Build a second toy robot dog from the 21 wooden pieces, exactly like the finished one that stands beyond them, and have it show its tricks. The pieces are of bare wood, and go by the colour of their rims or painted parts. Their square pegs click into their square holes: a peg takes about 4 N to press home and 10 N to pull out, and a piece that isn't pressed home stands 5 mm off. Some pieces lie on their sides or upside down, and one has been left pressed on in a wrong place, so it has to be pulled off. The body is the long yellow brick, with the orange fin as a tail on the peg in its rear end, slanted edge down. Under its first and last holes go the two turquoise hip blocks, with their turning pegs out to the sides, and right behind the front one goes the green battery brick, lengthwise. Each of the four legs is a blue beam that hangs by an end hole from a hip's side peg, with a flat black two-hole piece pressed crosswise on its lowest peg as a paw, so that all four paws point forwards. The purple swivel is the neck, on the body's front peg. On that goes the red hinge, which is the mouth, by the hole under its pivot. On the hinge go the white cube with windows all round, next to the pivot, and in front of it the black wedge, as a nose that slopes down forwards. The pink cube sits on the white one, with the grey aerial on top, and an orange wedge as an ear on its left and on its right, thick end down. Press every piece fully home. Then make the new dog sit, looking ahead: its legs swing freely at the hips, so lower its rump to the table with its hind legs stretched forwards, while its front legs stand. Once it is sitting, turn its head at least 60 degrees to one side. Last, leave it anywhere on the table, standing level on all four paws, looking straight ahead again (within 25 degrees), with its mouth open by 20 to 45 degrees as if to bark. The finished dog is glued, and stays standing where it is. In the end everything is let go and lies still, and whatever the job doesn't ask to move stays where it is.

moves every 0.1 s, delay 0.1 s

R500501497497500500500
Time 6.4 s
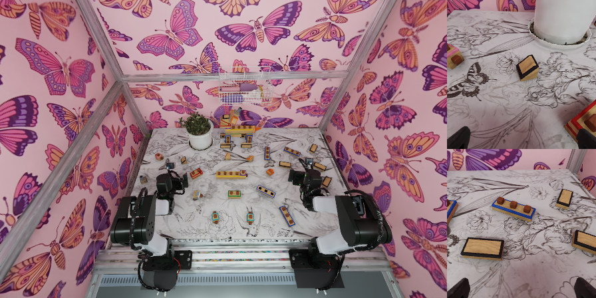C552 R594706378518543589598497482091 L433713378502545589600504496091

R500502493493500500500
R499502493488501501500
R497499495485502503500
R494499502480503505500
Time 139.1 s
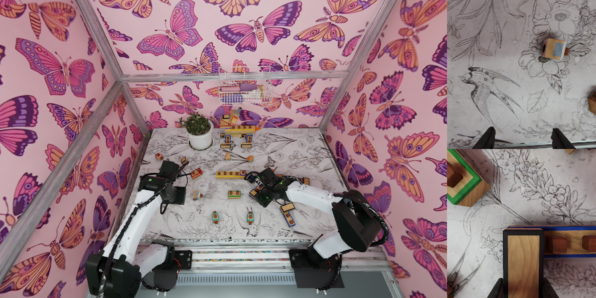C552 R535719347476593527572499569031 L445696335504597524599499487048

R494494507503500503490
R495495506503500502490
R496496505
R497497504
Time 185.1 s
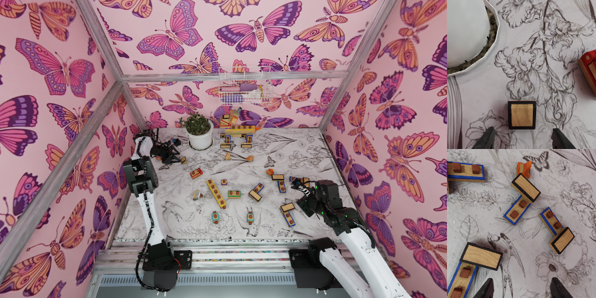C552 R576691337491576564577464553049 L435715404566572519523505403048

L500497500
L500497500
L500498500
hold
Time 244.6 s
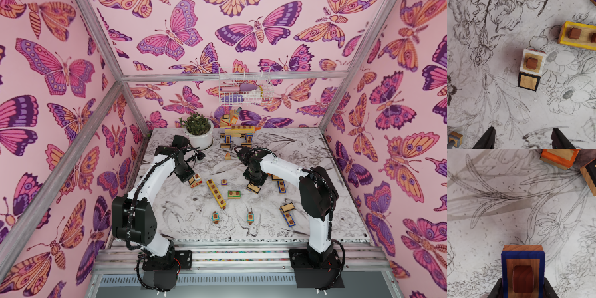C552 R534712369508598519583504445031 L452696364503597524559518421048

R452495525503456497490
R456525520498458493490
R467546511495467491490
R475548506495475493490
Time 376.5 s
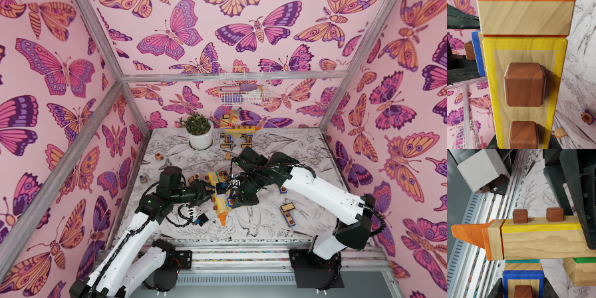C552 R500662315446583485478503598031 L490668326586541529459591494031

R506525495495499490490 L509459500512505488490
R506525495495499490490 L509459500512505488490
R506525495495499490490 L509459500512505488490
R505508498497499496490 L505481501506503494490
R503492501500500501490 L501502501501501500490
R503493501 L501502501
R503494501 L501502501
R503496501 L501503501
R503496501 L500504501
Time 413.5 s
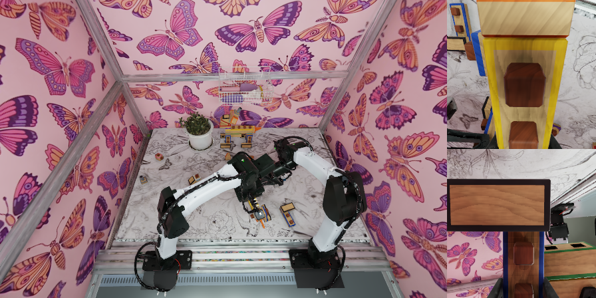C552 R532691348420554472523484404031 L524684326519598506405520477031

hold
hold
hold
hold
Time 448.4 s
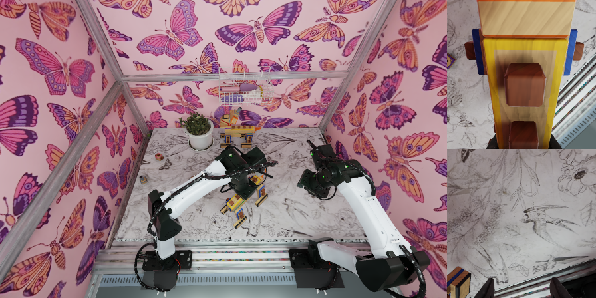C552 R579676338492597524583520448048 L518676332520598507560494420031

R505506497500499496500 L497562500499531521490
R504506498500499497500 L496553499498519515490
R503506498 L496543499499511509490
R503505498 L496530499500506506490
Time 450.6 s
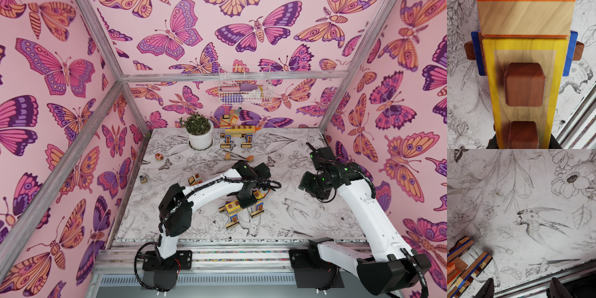C552 R580678337496597524585516450048 L519701331505600503531501405031

L493511496498503507490
L494507497499502505490
L494507497499501505490
L494507497498501505490
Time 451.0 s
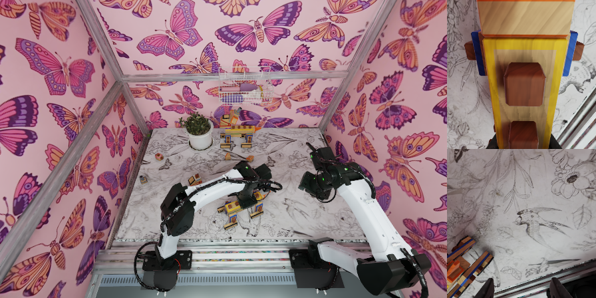C552 R580678337496597524585516450048 L519702331503600503529502404031

L494507497498500504490
L493506497498500504490
L493506497498500503490
L494506497498500503490
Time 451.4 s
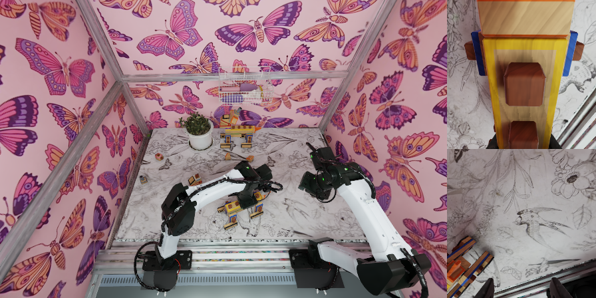C552 R580678337496597524585516450048 L519702331502600503529502404031

L494506497498500503490
L494506497498500503490
L494506497498500503490
L494506497498500503490
L494506497498500503525
L494506497498500503525
L494505497499500503522
L503497502
L509490505503499494500
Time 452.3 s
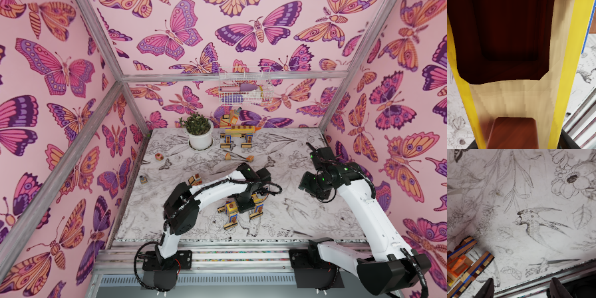C552 R580678337496597524585516450048 L515707329494600499528501404055

L509489505503499494500
L505481502502499496500
L499474499500499498500
L497461500500496499500
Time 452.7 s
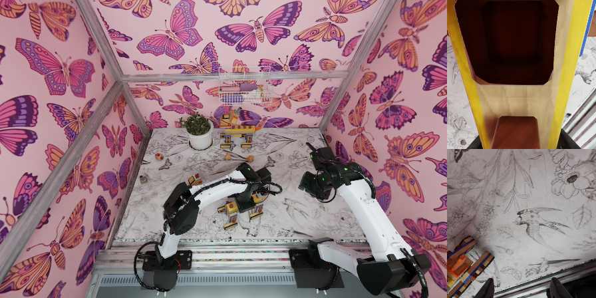C552 R580678337496597524585516450048 L516705330495600500528501404055

L494453500500493500500
L490454517503477496500
L484461533505463494500
L476480547506452493500
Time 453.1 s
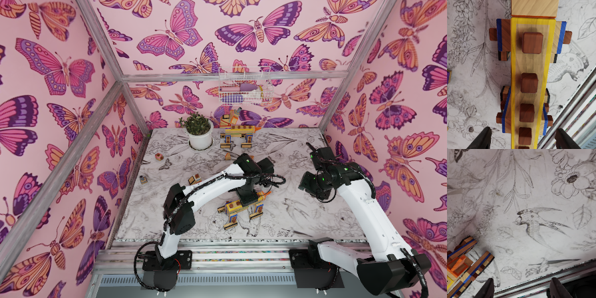C552 R580678337496597524585516450048 L517692333500600503536503407055

L476489555508448492500
L478504556509449490500
L482513557511449489500
L481528557510450489500
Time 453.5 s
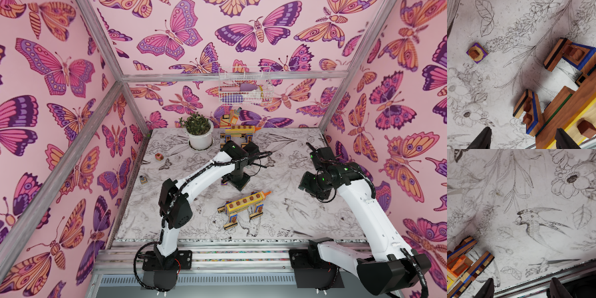C552 R580678337496597524585516450048 L508691350502600509576504435055

L481537559511450489500
L483541551510458491500
L485543544508464493500
L491538531506476495500
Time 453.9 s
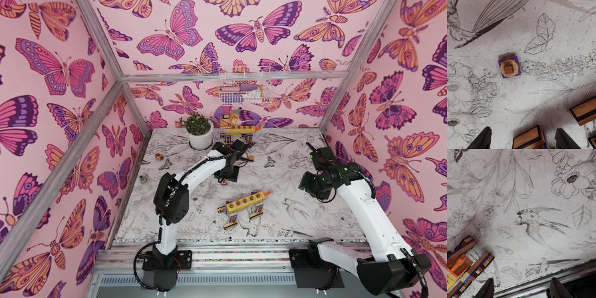C552 R580678337496597524585516450048 L498703364502599515597502475055

L494537521503484498500
L496530511501491500500
L497523506500495501500
L497515504501496501500
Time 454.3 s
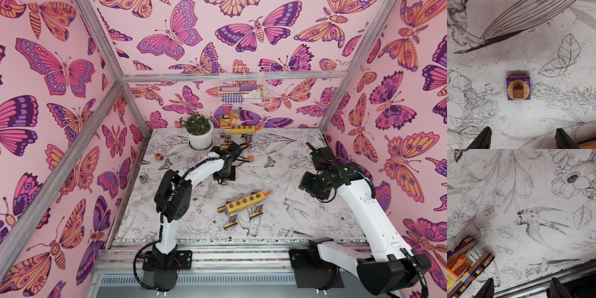C552 R580678337496597524585516450048 L496712368501598517599501489055

L497511504501497501500
L497509504500497501500
L497507504500497501500
L497507504500497501500
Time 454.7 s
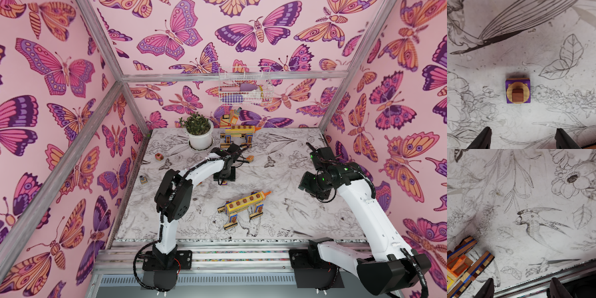C552 R580678337496597524585516450048 L496713369501598518599501489055

L497507504500497501500
L497507503
L497505502
L498503501
hold
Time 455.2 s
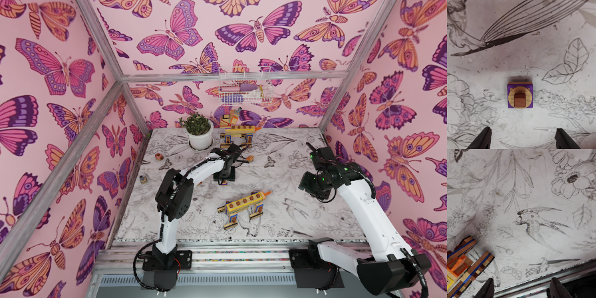C552 R580678337496597524585516450048 L495715370500598518600501492055

hold
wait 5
L502506505501500499500
L504511510502499499500
L504521512
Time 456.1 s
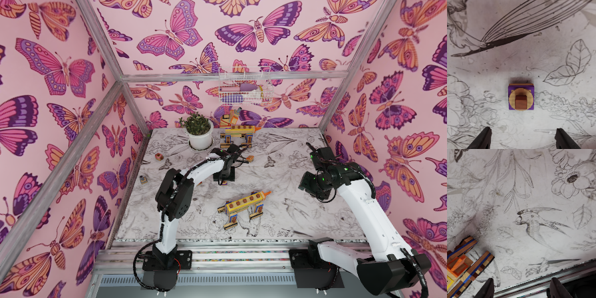C552 R580678337496597524585516450048 L495716370500598518600501492055

L503526511
L502524507
L501520505
L502512504501500499500
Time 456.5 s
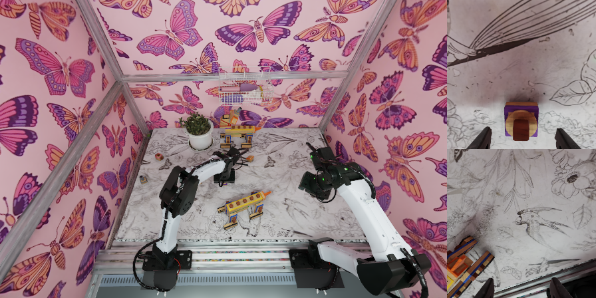C552 R580678337496597524585516450048 L495725372499599517600502493055

L502507503
L502503503
L501500502
L501499502
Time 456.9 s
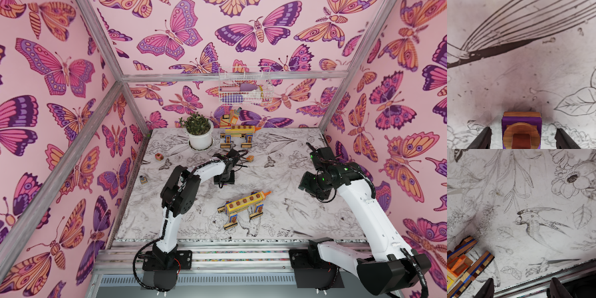C552 R580678337496597524585516450048 L495728372499598518600502494055

L501499501
hold
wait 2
L501499500500501500460
L501499500500501500460
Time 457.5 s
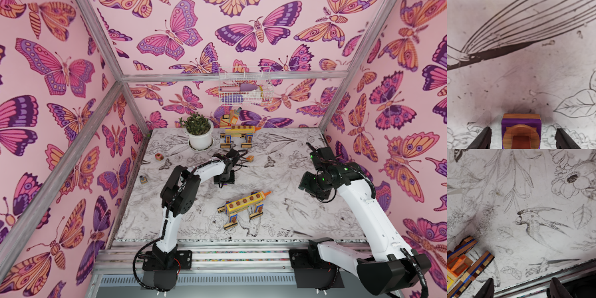C552 R580678337496597524585516450048 L495728372500598518600501494045

L501499500500501500464
L501499500500501500470
L501499500500501500470
L501499500500501500470
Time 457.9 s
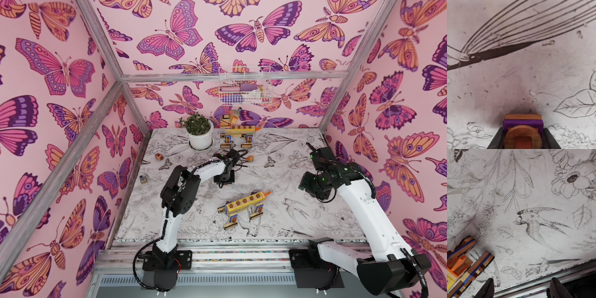C552 R580678337496597524585516450048 L495728372500598518600501494030

L498490496498502501490
L496482493496502502490
L498465486497509502490
L500450481498515501490
L503433467499527499490
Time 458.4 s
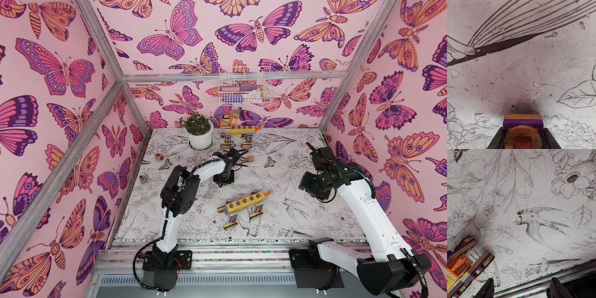C552 R580678337496597524585516450048 L494726371498599515600504491030

L507419458501535497490
L511416448502543496490
L511422442501546496490
L510436439501549497490
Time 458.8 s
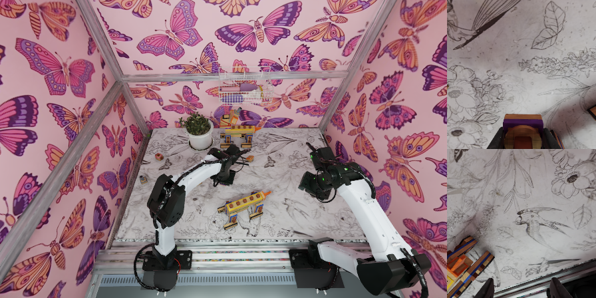C552 R580678337496597524585516450048 L496704359504599516591504459030

L510447438501550497490
L511460437502550496490
L511470437502549496490
L509486442501543496490
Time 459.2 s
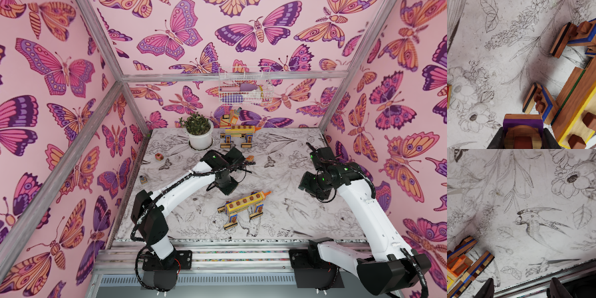C552 R580678337496597524585516450048 L500688341513598516561504421030

L509495450501536496490
L506506467501523496490
L506510481501513495490
L505508491500506495490
